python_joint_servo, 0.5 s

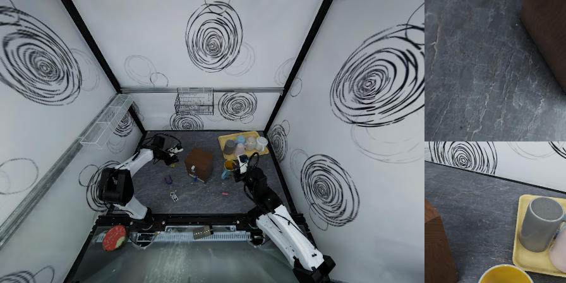R joints 27 31 35 -22 5 2, 241 -197 261, 88 35 -31, 37 -93 0, 30. L joints -8 96 68 -40 25 45, 366 183 119, 30 -46 -83, -85 -53 -1, 26. Camera -121 -57 892, 64 -1 -77, -1 -100 1
right.servo_j([0.478, 0.538, 0.603, -0.387, 0.088, 0.036])
right.gripper.move(0.030)
left.servo_j([-0.136, 1.671, 1.183, -0.693, 0.431, 0.793])
left.gripper.move(0.026)

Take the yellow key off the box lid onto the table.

left.servo_j([-0.018, 1.835, 1.063, -0.453, 0.515, 0.928])
left.gripper.move(0.014)
